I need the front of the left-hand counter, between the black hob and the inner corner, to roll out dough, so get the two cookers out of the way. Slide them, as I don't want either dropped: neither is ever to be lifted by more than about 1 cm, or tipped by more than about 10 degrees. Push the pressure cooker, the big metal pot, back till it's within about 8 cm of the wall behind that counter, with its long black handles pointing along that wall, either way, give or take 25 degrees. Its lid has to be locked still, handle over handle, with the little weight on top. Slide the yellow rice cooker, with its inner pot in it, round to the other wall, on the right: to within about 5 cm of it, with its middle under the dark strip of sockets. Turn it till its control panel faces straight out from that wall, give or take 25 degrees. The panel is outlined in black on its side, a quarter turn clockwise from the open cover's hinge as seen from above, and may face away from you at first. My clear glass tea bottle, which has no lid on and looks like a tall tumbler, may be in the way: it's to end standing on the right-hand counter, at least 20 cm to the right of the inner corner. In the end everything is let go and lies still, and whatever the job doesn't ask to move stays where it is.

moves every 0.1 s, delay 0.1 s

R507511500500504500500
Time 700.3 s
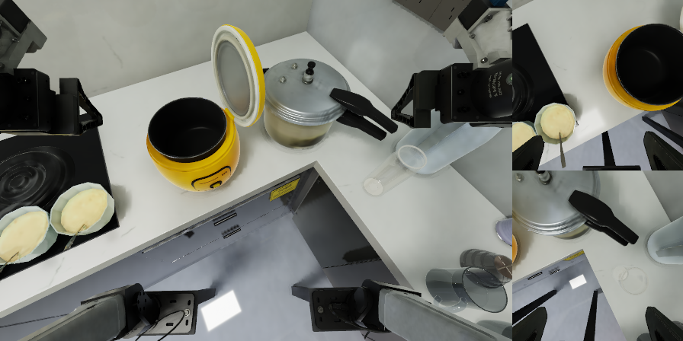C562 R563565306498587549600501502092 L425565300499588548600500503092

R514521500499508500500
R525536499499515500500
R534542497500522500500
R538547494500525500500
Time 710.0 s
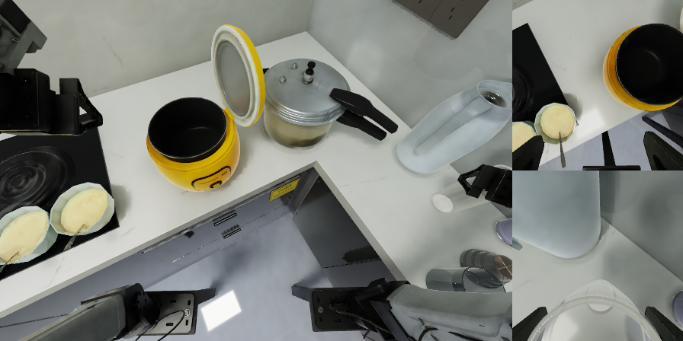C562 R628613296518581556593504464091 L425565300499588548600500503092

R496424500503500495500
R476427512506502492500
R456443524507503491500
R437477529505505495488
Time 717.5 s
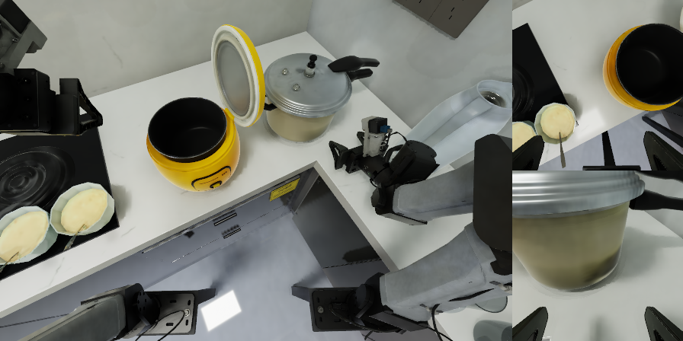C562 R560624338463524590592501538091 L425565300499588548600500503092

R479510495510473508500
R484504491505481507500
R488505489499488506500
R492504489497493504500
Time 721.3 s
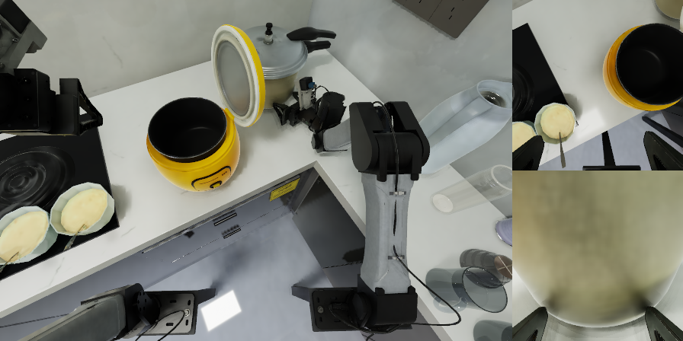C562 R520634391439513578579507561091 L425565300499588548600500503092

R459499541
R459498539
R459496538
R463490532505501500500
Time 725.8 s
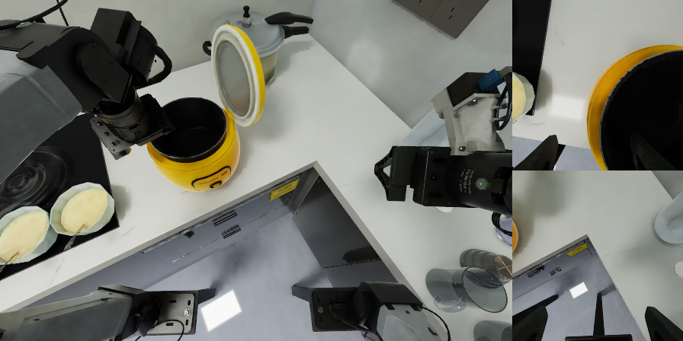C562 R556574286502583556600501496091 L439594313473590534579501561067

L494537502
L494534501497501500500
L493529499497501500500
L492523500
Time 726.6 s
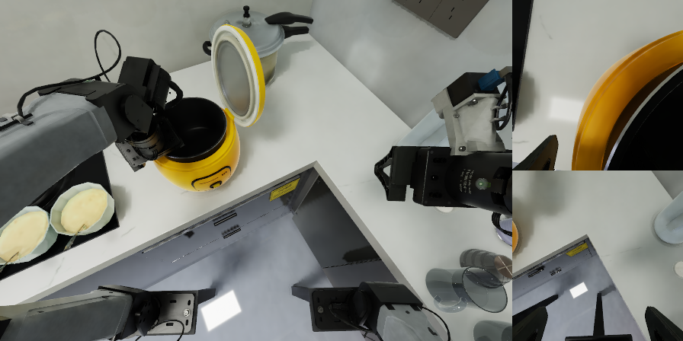C562 R556574286502583556600501496091 L437610316472590534579501561067

L498500497498500499460
L497501495497500500460
L499504495497501499467
L499504495497501499468
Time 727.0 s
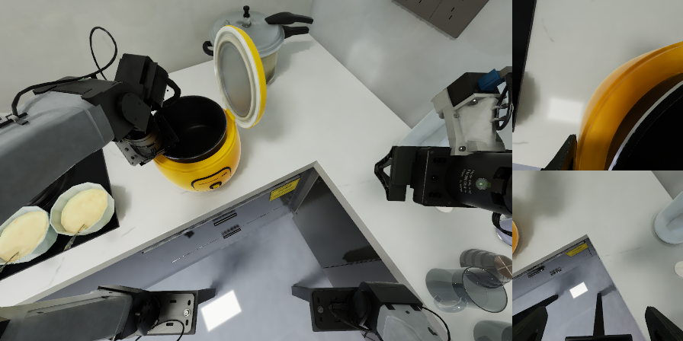C562 R556574286502583556600501496091 L437609316472589535579500562033

L499504495497501499468
L500504495497502499490
L500504495497501499490
L500504495497501499490
L499504495497501499490
L499504495497501499490
L499504495497501499490
L500504495497501499490
L500504495497502499490
L499504495497501499490
L499504499497505499490
L500504502497509499490
L500503506497513499490
L499503508497515500490
L498502512497518500490
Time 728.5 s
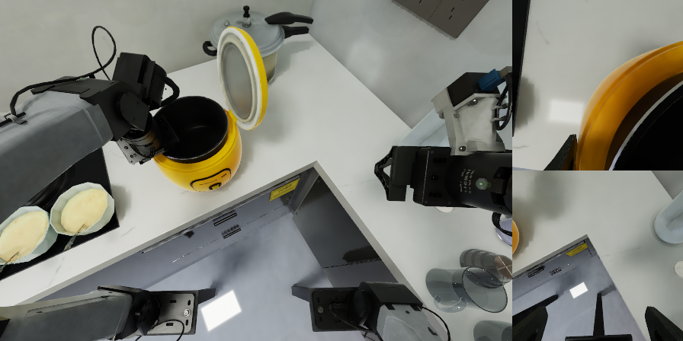C562 R556574286502583556600501496091 L437609317475590536582500557032

L496502515497520500490
L494501520498522500490
L494500525499523501490
L495500529500524501490
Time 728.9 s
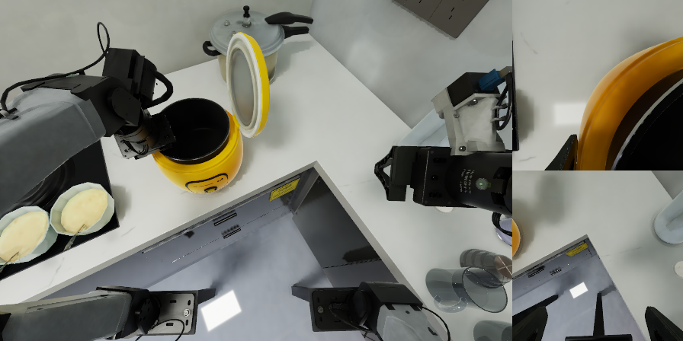C562 R556574286502583556600501496091 L437609320482591537591501542031

L500500500500500500490
L500500500500500500490
L500500493501495499490
L500500493501495499490
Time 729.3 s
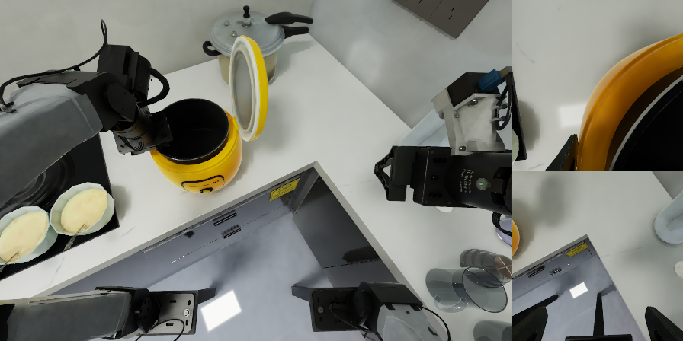C562 R556574286502583556600501496091 L436609321483591537594503535030

L500500497501499499490
L501500500501503499490
L502500504501506499490
L502499507501509499490
L502499510501511499490
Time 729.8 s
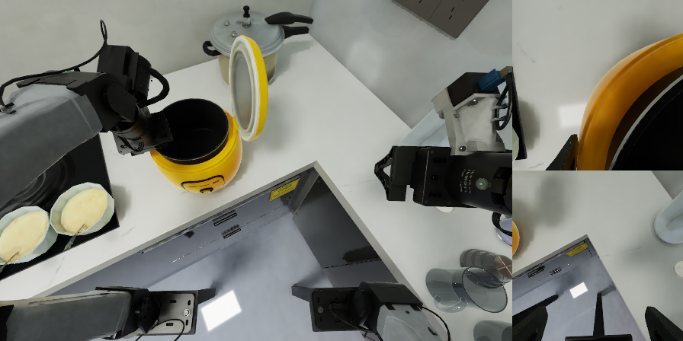C562 R556574286502583556600501496091 L436609321483591537594503535030

L503499513501513499490
L502498514501513499490
L501498515501513499490
L499497516501512499490
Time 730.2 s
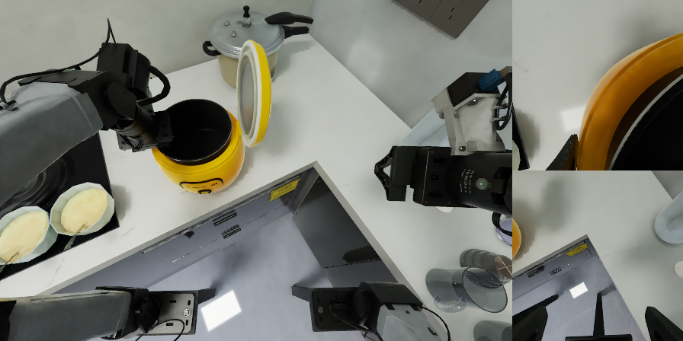C562 R556574286502583556600501496091 L438609323488591539597503525030

L499497518501512499490
L499497520502513499490
L500497522502512498490
L502497523502512498490
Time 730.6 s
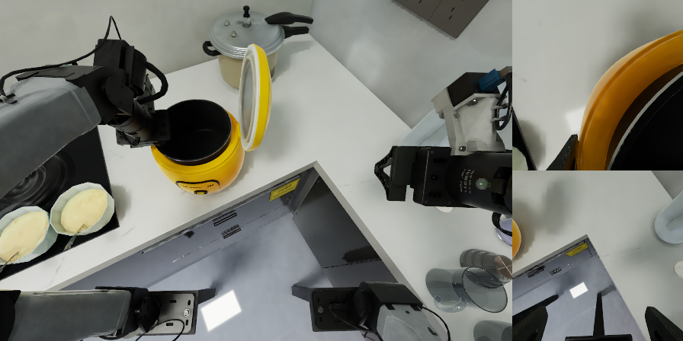C562 R556574286502583556600501496091 L437609325490592538599504515030

L504497523503512497490
L506497522503511496490
L508497521503511496490
L510497522503511496490
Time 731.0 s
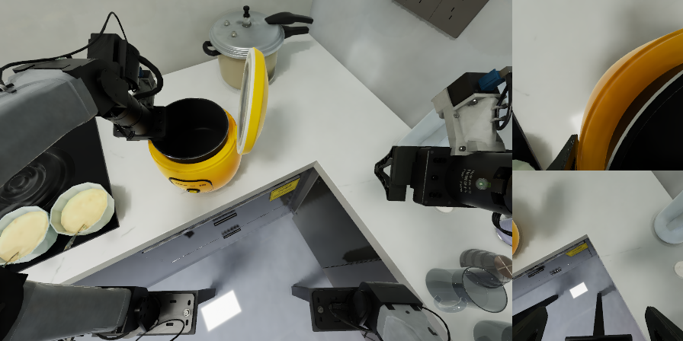C562 R556574286502583556600501496091 L435609328493592539600506504030

L512497521502511495490
L514497521502512495490
L515497520502512494490
L516497519502512494490
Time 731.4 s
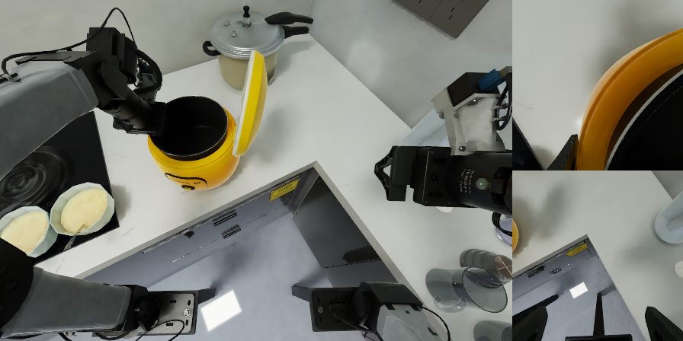C562 R556574286502583556600501496091 L435609332496592539600507494030

L518498518502512493490
L519498518502513493490
L521497517502513493490
L522497517501513493490
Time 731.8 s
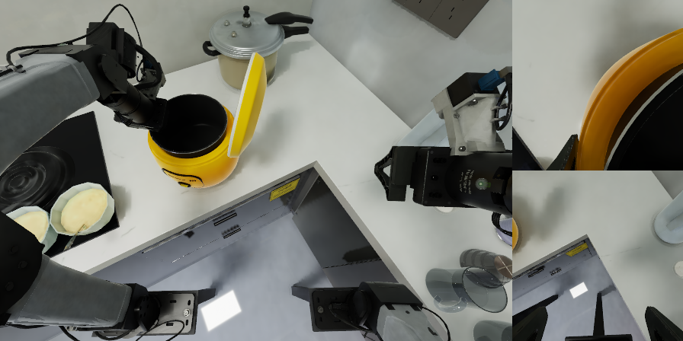C562 R556574286502583556600501496091 L435609336499592540599507485030

L523497516501513493490
L524498515501514492490
L525498514501514492490
L526498513500514492490
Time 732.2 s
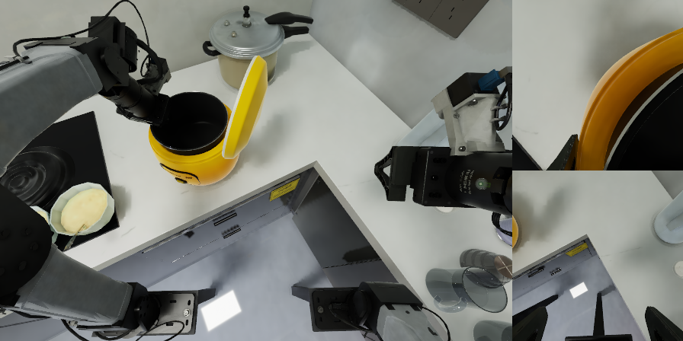C562 R556574286502583556600501496091 L436608340502592540597508476030

L527499512500514492490
L529499511500515491490
L530499511500516491490
L531499510499516491490
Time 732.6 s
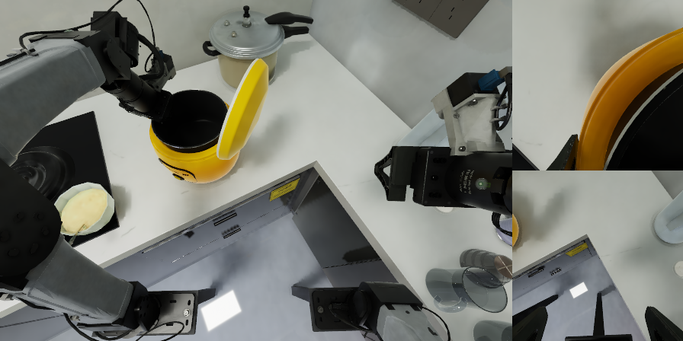C562 R556574286502583556600501496091 L437608343505592540594509468030

L532499509499516491490
L533499508499516491490
L534499507499517491490
L536499506499518491490
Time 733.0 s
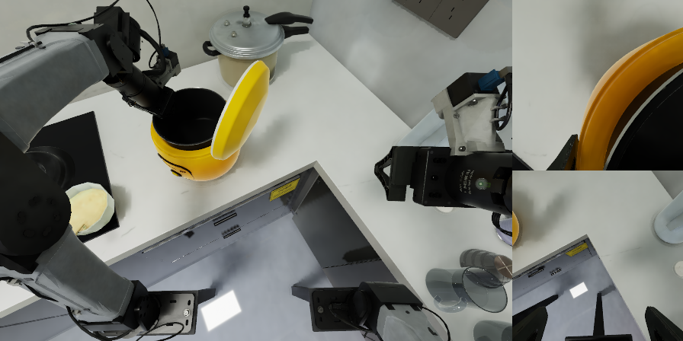C562 R556574286502583556600501496091 L439608347508592539591509460030

L537499505499518491490
L538499504498519491490
L539499504498519491490
L540499503498519490490
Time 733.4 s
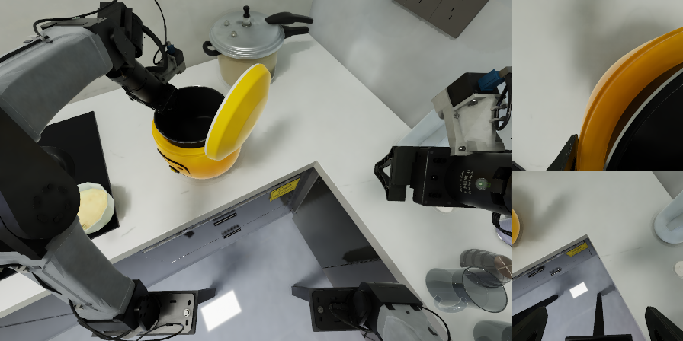C562 R556574286502583556600501496091 L441608350512592538587509451029

L541499502498519490490
L542499503498519490490
L542499504499518490490
L540499501499515489490
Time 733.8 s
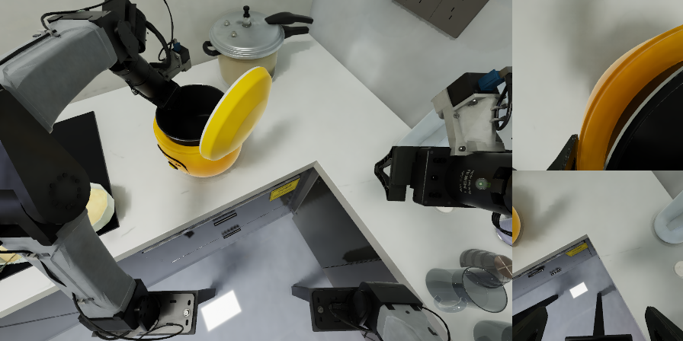C562 R556574286502583556600501496091 L443608353514592537581510443029

L538500497498512489490
L535500495497510489540
L535501495497509489540
L533500496498508489540
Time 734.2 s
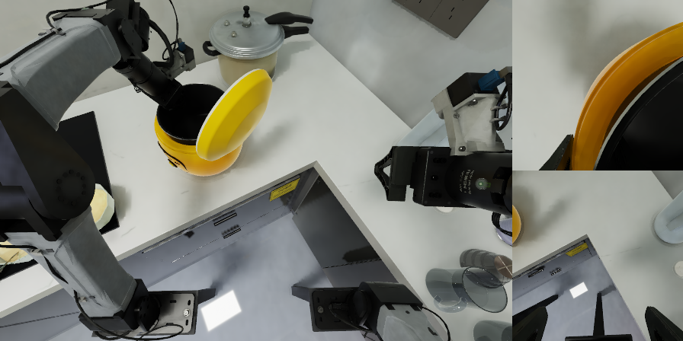C562 R556574286502583556600501496091 L446608353517592535579508439052

L520495499500505492525
L516495499500505493519
L509496500500503495507
L505496501501502496500
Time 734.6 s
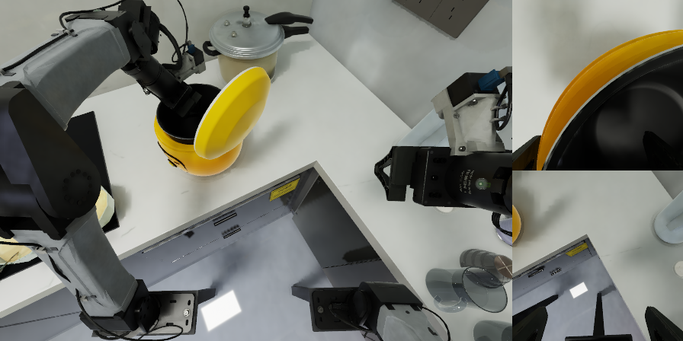C562 R556574286502583556600501496091 L451609352524592532576503435091

L504497501501502497500
L504497501
L504497500
L503498500
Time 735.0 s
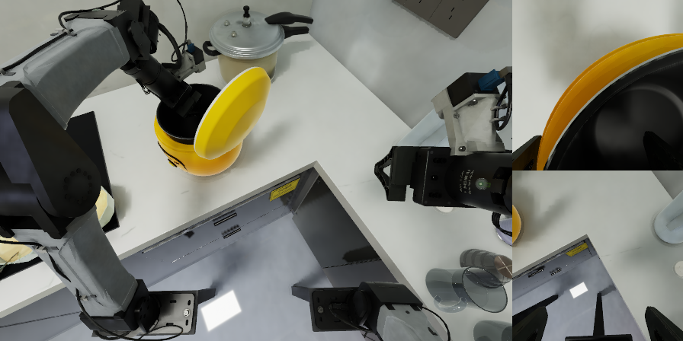C562 R556574286502583556600501496091 L451608352525591532576502435092

L502498500
L502498500
hold
hold
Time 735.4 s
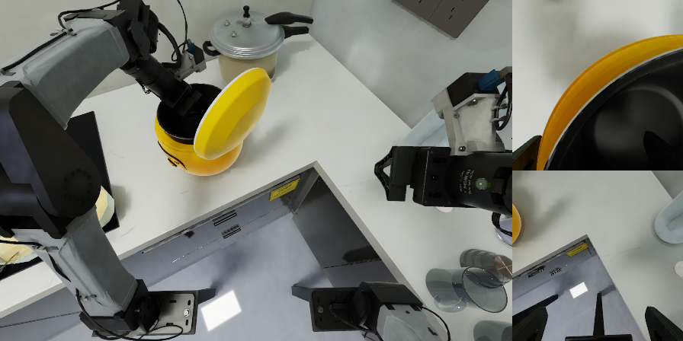C562 R556574286502583556600501496091 L452608352527591532575501434092

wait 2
L496487501
L492475503
L481458501501500498500
L469450497502501498500
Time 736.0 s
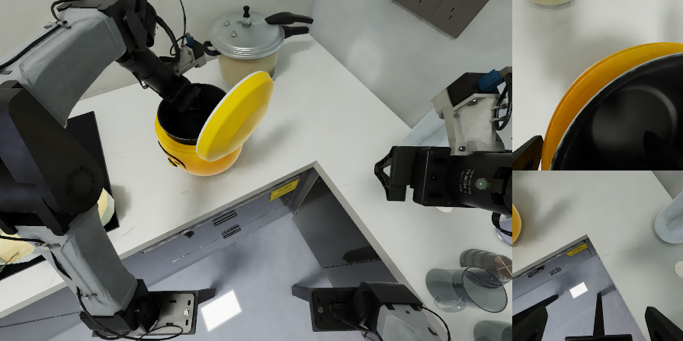C562 R556574286502583556600501496091 L453603351530591530574497433092

L451462481504503493500
L434480467505505489500
L427503451505507485500
L432510446509510483500
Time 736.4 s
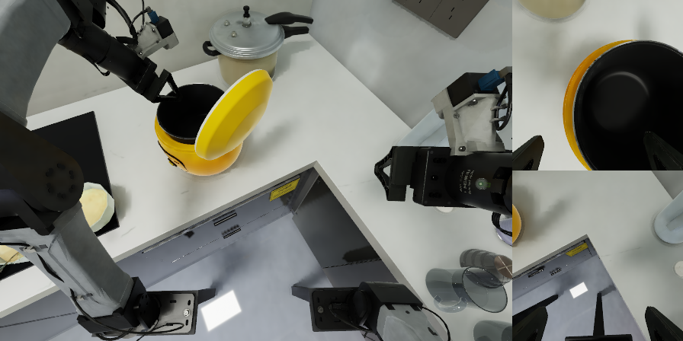C562 R556574286502583556600501496091 L442592345545584529570486430092

L445526451514513482500
L455541456518515482500
L473558465522516483500
L485568475527516484500
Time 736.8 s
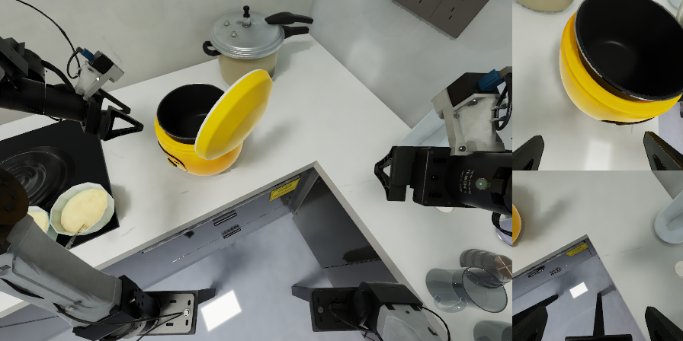C562 R556574286502583556600501496091 L424601330568566533560477423092

L506574482526516485500
L521572486526515487500
L525552490522511492500
L524537491517508494500
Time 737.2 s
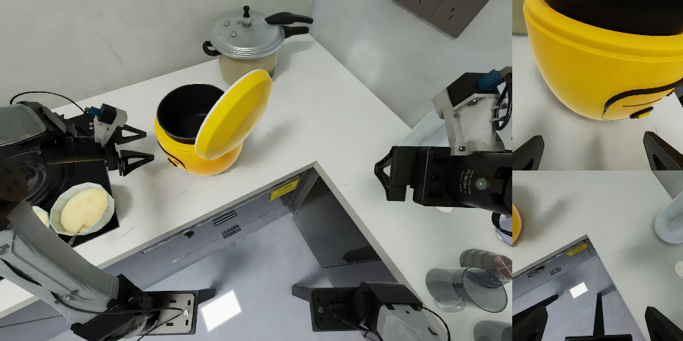C562 R556574286502583556600501496091 L426622326583541537545489411092

L516521492509505498500
L507516491503503500500
L499514490
L498516489497501503500
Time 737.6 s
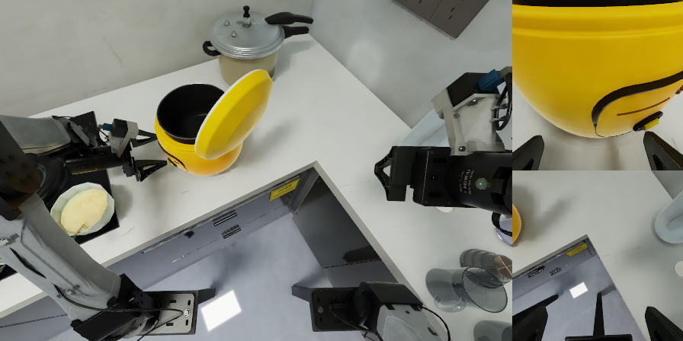C562 R556574286502583556600501496091 L432625327587530538540500408092

L497517489496501504500
L497517489495501504500
L497516490495500504500
L497513492496501504500
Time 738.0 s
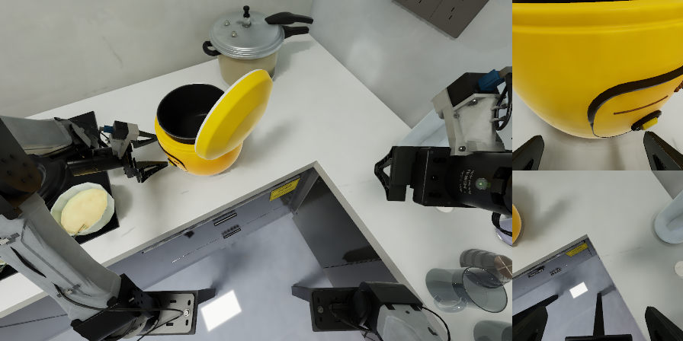C562 R556574286502583556600501496091 L433627326588530538539500408092

L497509494497500503500
L496505497498500503500
L497502498
hold
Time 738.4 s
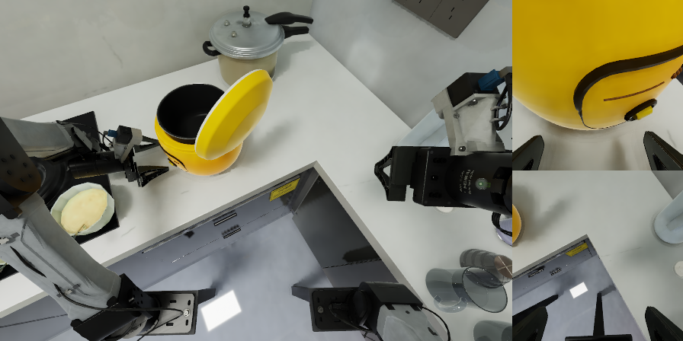C562 R556574286502583556600501496091 L432630324587533536538499408092

hold
L499498501
L500498501
L500498501
L500498501
L500498501
L500498501
L500498501
L500498501
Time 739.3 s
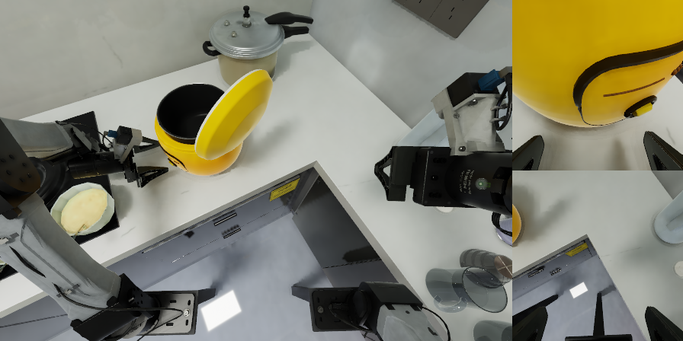C562 R556574286502583556600501496091 L432630324587534536539498408092

L507501505502500497500
L514504509503500494500
L519506508502500493500
L523508506499501493500
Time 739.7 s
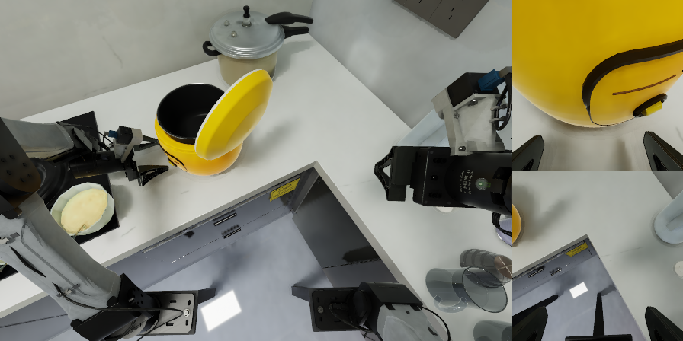C562 R556574286502583556600501496091 L432631326586533538540503408092

L523505504497501492500
L521500503496502492500
L523497502496502492500
L528494503498503491500
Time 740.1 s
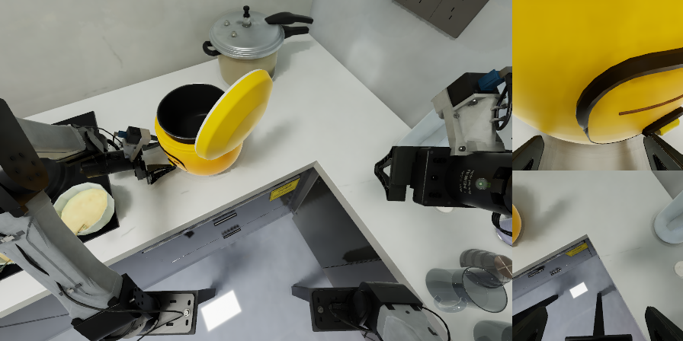C562 R556574286502583556600501496091 L436632328587531538539503408092

L532492503499503491500
L534487504500503491500
L533484503500503491500
L533480502500503492500
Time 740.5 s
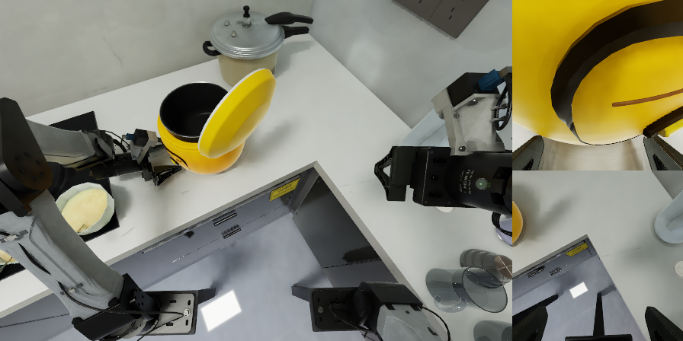C562 R556574286502583556600501496091 L439635329587530540541502409092

L534478501500503492500
L534477501500504491500
L534476500499504491500
L533475499500505491500
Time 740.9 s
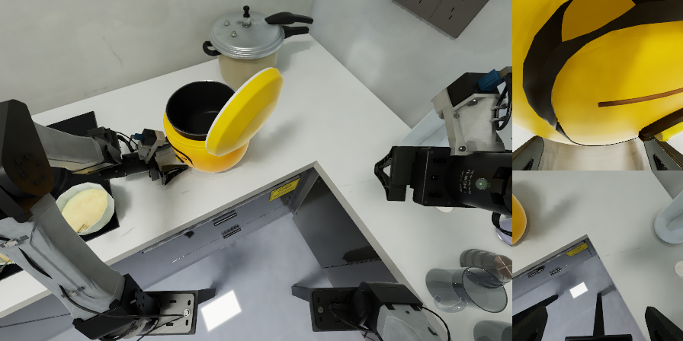C562 R556574286502583556600501496091 L443636330585530542543503410092

L533475498500505491500
L533475499501505491500
L534475498501506491500
L534475498501506491500
